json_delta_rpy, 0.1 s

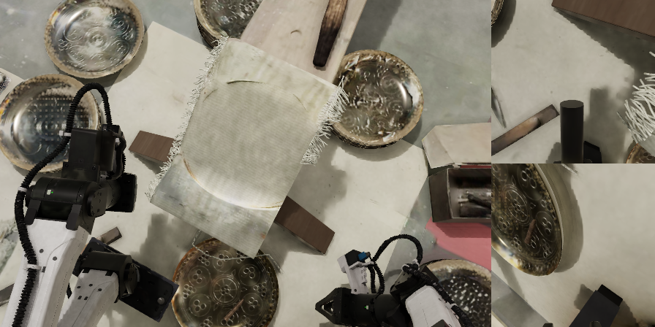R 141 -193 135, -34 51 -79, 17 -79 -59, 22. L 152 278 270, 17 18 -97, 41 -90 -10, 11. Camera 155 2 1039, 20 10 -98, 47 -88 0

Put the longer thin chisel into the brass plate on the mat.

{"right": {"grip": 0.24}, "left": {"position": {"x": -0.6, "y": -9.0, "z": 2.3}, "rotation": {"roll": -0.4, "pitch": -0.1, "yaw": -2.6}, "grip": 0.00}}
